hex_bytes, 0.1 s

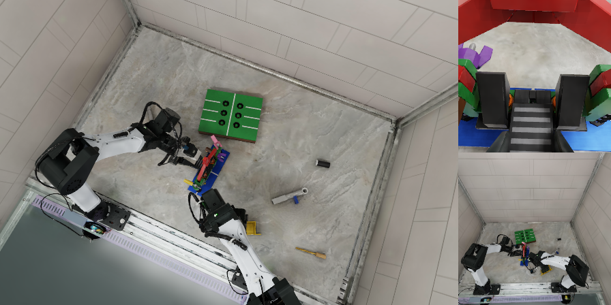R 41 943 -2, 28 96 -4, -8 -2 -100, 29. L -109 948 218, 76 52 -38, -44 -1 -90, 36. Camera 1012, 0 97 26, 100 0 0

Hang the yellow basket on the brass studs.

7F880580E7E88147D0B12800800800800800800FFF
